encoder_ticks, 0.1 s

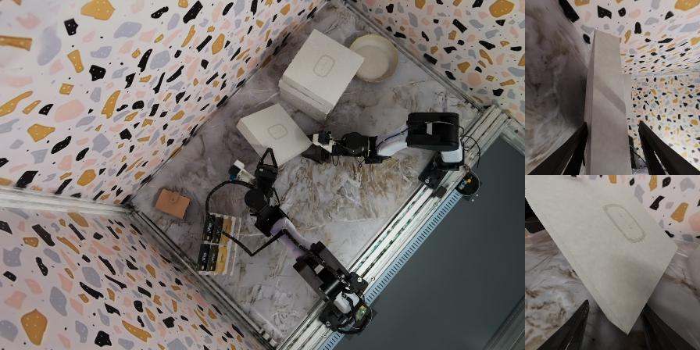R joints 33 125 43 63 2 2, 420 -44 27, 82 49 -30, 50 -86 -2, 66. L joints -9 123 68 42 51 -73, 496 89 131, 48 -86 -15, -3 -18 98, 67. Camera 367 282 1164, 10 -13 -99, -79 -62 0
2419,3469,2541,2764,2065,2072,66,1944,3448,2817,2523,2623,1214,67

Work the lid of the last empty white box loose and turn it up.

2420,3464,2542,2747,2073,2075,66,1955,3446,2821,2545,2613,1210,66
